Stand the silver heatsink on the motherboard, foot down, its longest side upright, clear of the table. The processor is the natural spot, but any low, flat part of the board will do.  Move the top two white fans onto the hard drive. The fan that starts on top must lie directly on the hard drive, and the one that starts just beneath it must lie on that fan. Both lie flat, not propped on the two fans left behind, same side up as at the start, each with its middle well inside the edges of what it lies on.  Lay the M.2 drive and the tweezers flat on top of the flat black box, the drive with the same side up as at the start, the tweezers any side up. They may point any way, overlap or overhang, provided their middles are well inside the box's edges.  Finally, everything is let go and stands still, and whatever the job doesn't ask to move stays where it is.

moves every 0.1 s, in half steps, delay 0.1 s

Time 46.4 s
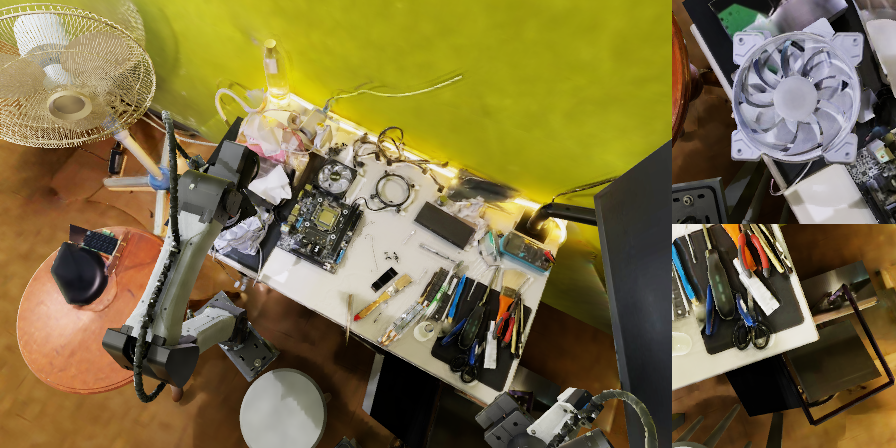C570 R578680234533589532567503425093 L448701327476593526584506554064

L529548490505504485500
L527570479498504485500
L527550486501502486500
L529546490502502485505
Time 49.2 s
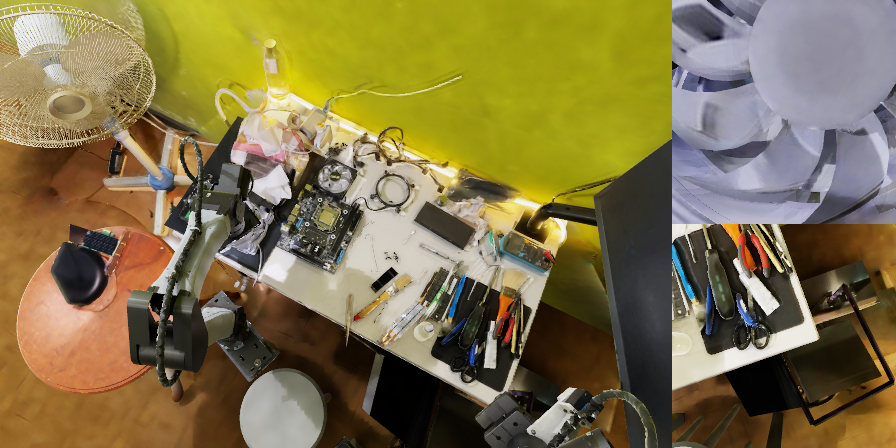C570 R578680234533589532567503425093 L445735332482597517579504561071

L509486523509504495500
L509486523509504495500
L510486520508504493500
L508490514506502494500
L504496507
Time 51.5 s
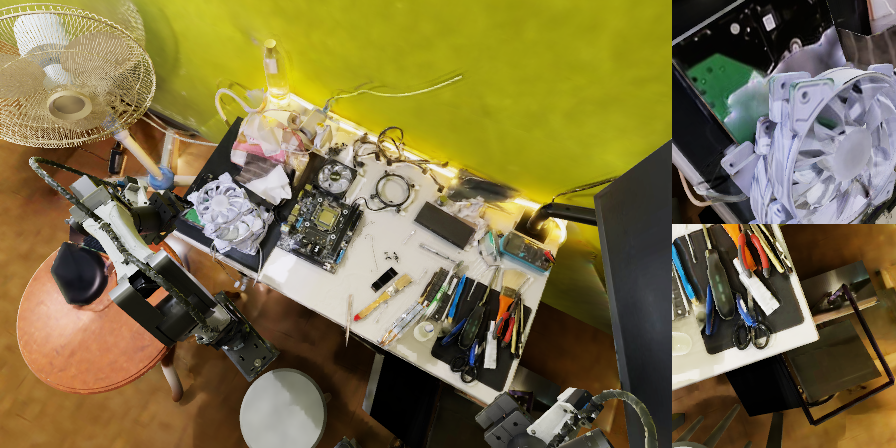C570 R578680234533589532567503425093 L417722338538581543565443549071

L496506521531520447500
L508516525529516448489
L515518526527512451491
L519512524526508457495
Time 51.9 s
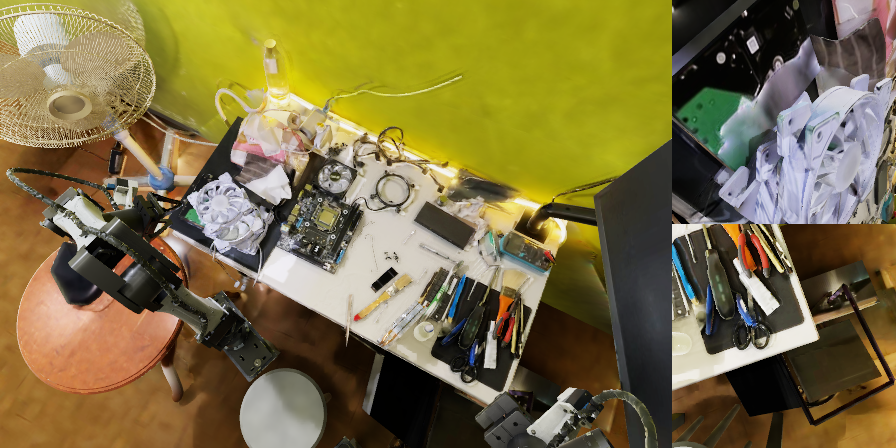C570 R578680234533589532567503425093 L412727341559565547554424537063

L517506520522506463492
L515500517518504468492
L514496515513502471495
L516496511511500472500
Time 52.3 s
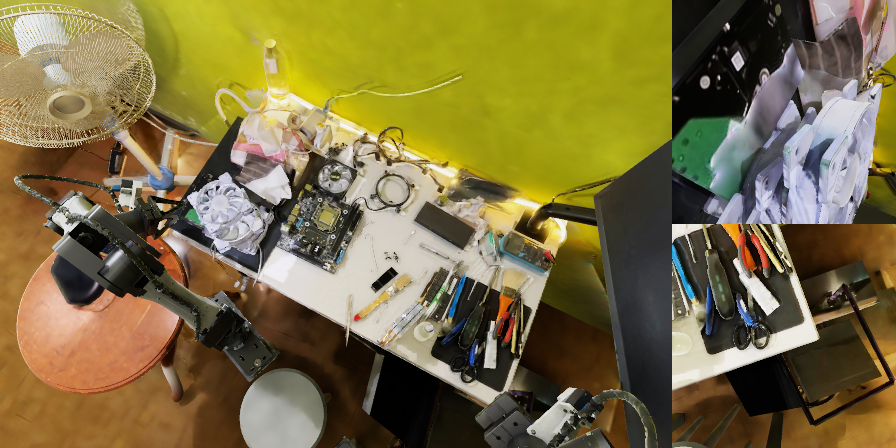C570 R578680234533589532567503425093 L412732345569553550545415528053

L515496510508498474500
L514498508507498473500
L512500509505498474500
L513496506505498476500
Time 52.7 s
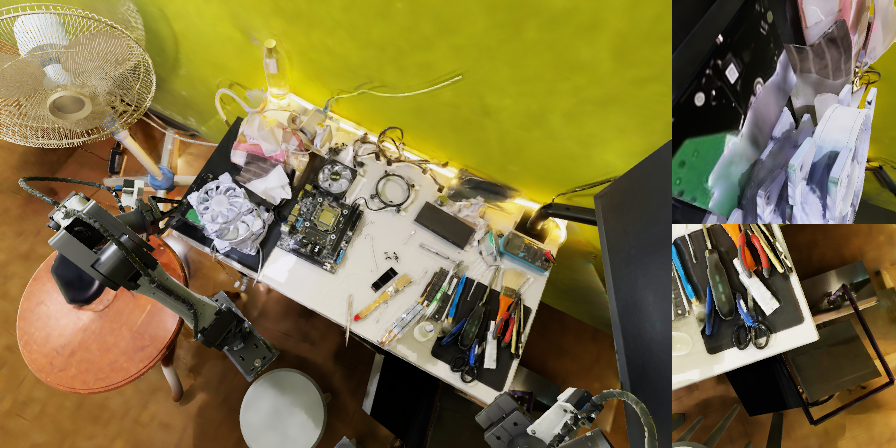C570 R578680234533589532567503425093 L412734346573546550540411523053

L514490501501496478500
L516484500500496481500
L513484499499496482500
L513486499500496484500
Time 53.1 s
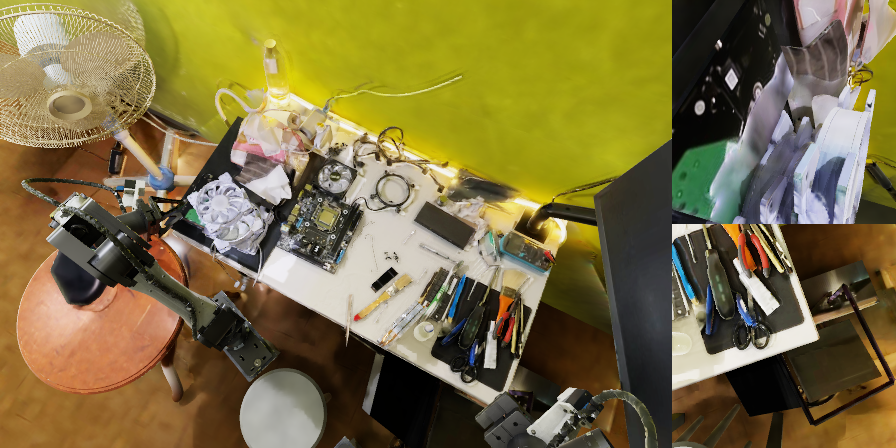C570 R578680234533589532567503425093 L412735347575543551538410521053

L513488499497496483500
L511490498498496485500
L508494498498496489500
L506496499499498494500
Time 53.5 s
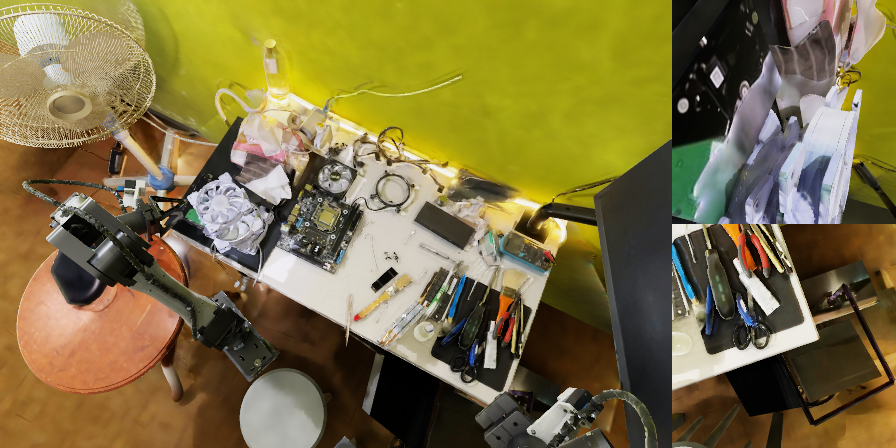C570 R578680233533589532567503425093 L413733347576539552533408521053

L503500498
L505502497
L502502496
L502504496
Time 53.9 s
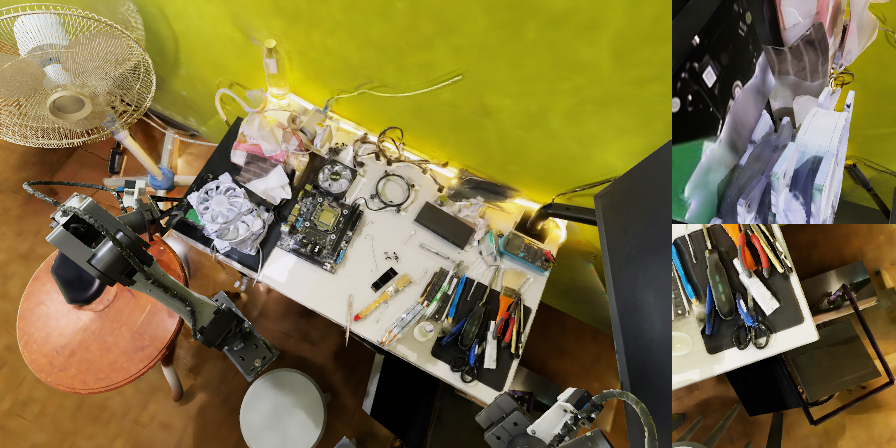C570 R578680233533589532567503425093 L413733347576538552531407522053

hold
hold
hold
hold
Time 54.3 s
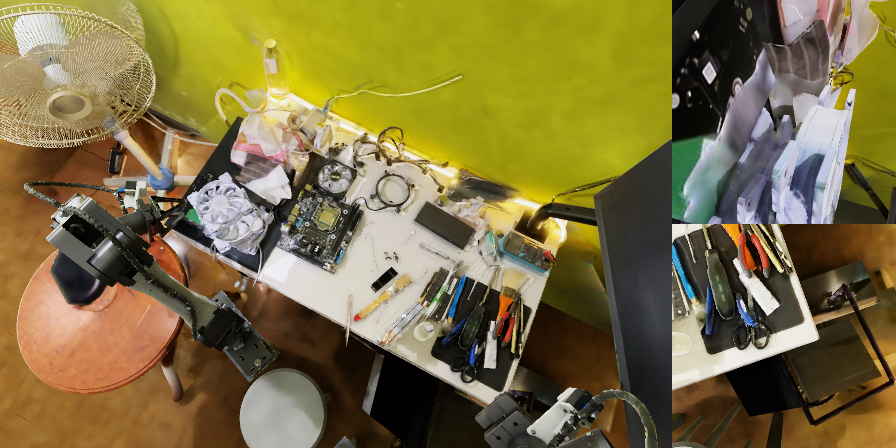C570 R578680233533589532567503425093 L413733347576538552531407522053

hold
L515504510
L531506521
L542506531
L544498543
L531488540507498508500
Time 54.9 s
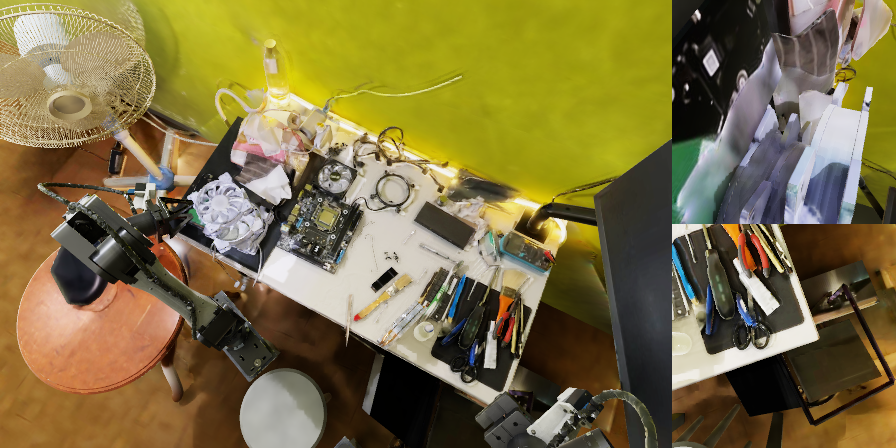C570 R578680233533589532567503425093 L419736348578537550528407525053

L518488534507496508500
L504488526506496506500
L498488520508496505500
L498486515508498505492
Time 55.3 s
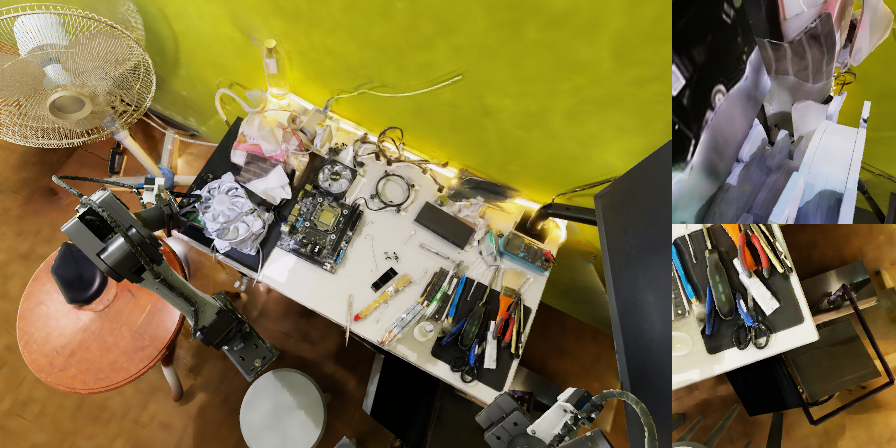C570 R578680233533589532567503425093 L422736351577538551529408525053

L498484513508498505492
L504472514506500506484
L506462515505500509484
L509452515505502509484
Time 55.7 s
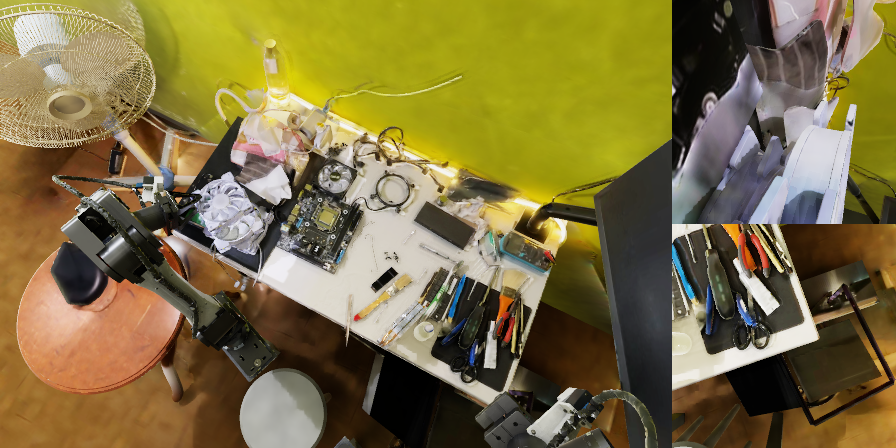C570 R578680233533589532567503425093 L422734352577536553527407525037

L512450516503502510484
L508460514502502508484
L504468511503502505484
L502478511503500505484
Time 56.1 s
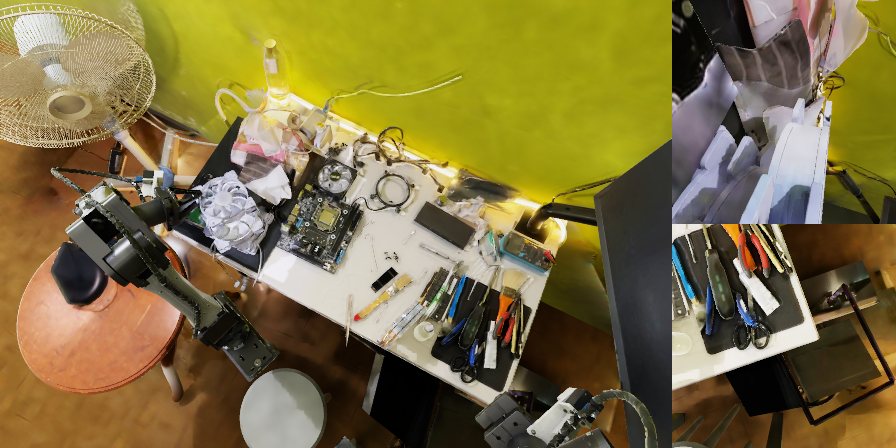C570 R578680233533589532567503425093 L424730353577537552529407524029

L499480510503500505492
L499482510503500505492
L499482510504502507492
L498482508504502507490
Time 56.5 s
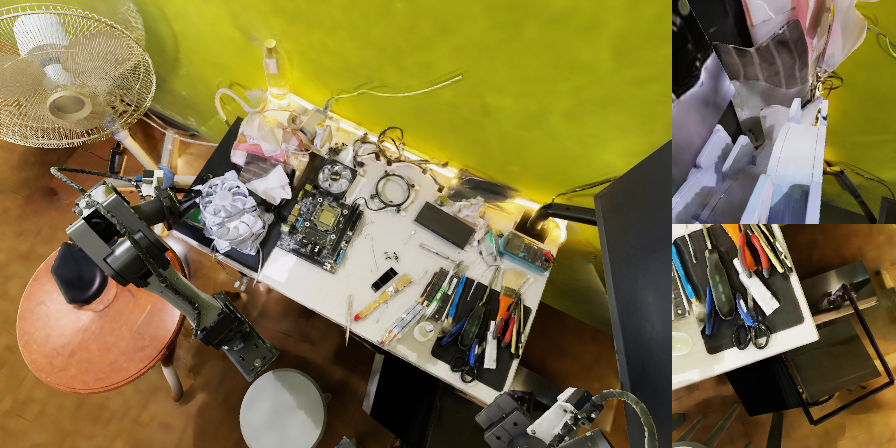C570 R578680233533589532567503425093 L424729353577537552528407525029

L497486507504502507490
L498492504
L498500501
hold
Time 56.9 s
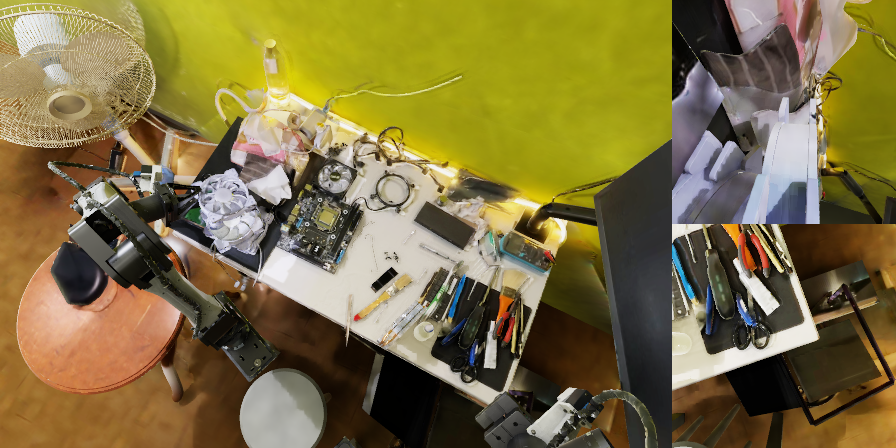C570 R578680233533589532567503425093 L424727354576538553531407522027

hold
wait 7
L480480498502492499490
L459458497502482499490
L435462497502472496490
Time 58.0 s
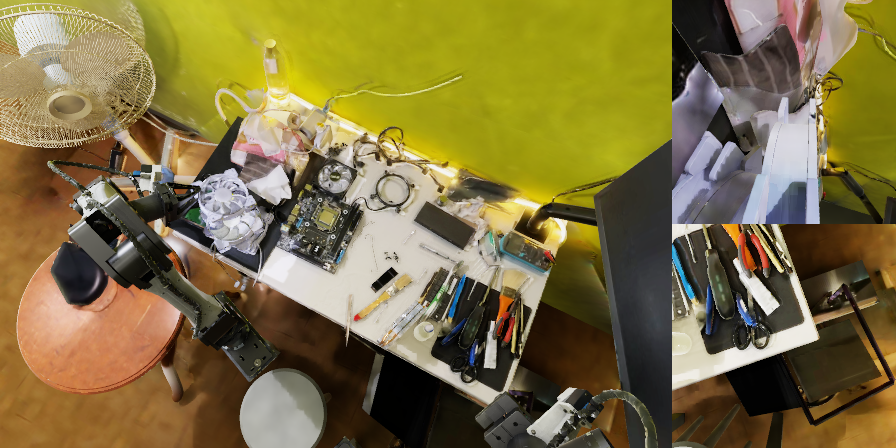C570 R578680233533589532567503425093 L423726355576538553531408523027

L414470496504462495490
L422484498505464492485
L422490502507464489492
L420490503510462489492
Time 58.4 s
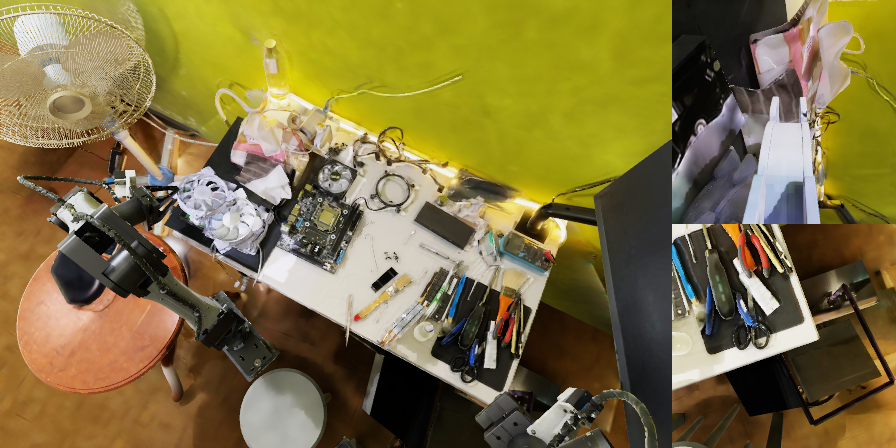C570 R578680233533589532567503425093 L411724353565540564529408528026

L424490506512464488492
L419494504514460489490
L416500504516458488490
L438496505516466488490
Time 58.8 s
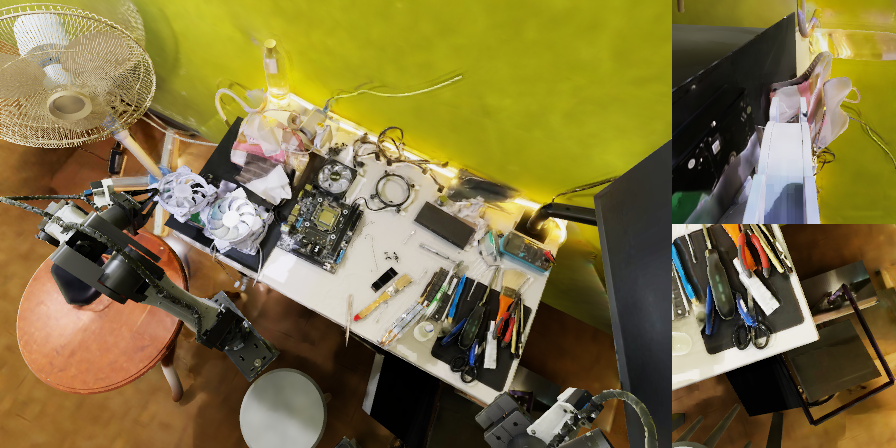C570 R578680233533589532567503425093 L398726352553540575522408533026

L462512502518478491490
L485530498519490493490
L499550491516496493490
L511548487515498491490
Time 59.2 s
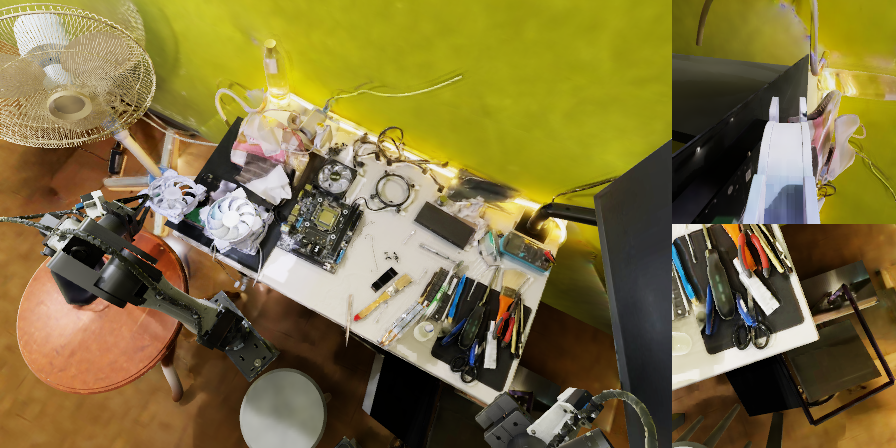C570 R578680233533589532567503425093 L392732351544539581518408535025

L523540484515498491490
L534520482516498493490
L535506484516500495490
L532502490511500498490
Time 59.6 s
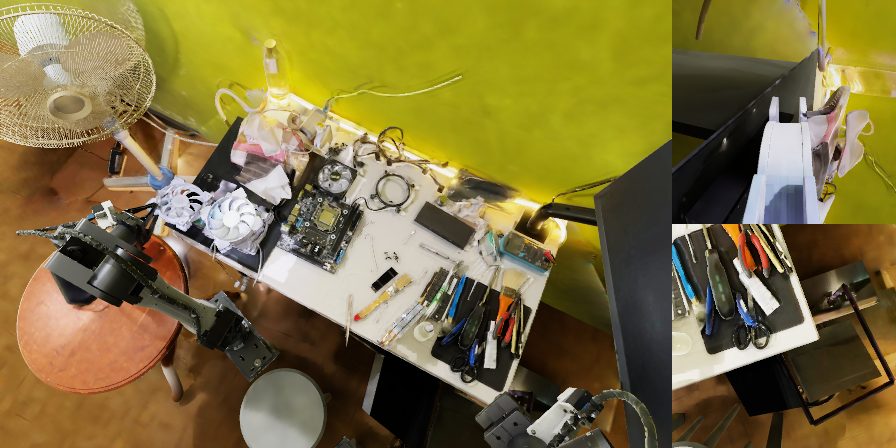C570 R578680233533589532567503425093 L395738349544535583514406532025

L528500497507500500490
L526500508506500499490
L522500517
L522500524
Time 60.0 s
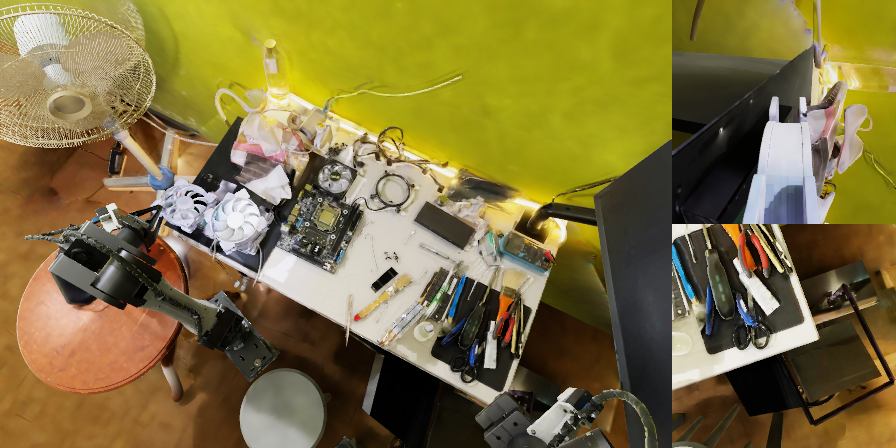C570 R578680233533589532567503425093 L398738348543533584515406530025

L520500525
L513500518
L511500514
L510500513
